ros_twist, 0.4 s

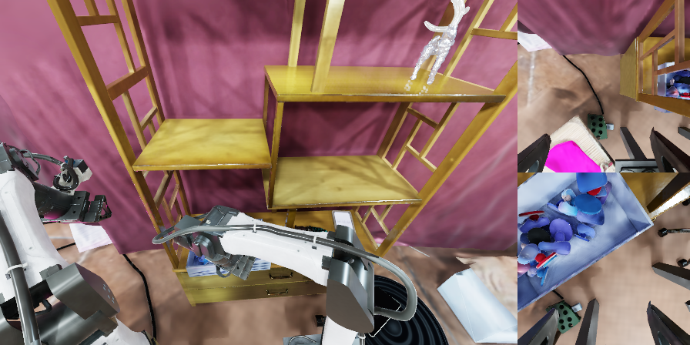R 210 28 162, 33 -17 -93, -50 -87 -2, 80. L 273 391 310, 46 -1 -89, 1 -100 1, 92. Camera -86 1 724, 77 -8 -63, -8 -100 3

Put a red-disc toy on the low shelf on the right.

right_twist: {linear: {x: 0.173, y: 0.143, z: -0.050}, angular: {x: 0.29, y: 0.36, z: -0.27}}
right_gripper: {position: 0.072}
left_twist: {linear: {x: 0.000, y: 0.000, z: 0.000}, angular: {x: 0.00, y: 0.00, z: 0.00}}
left_gripper: {position: 0.092}
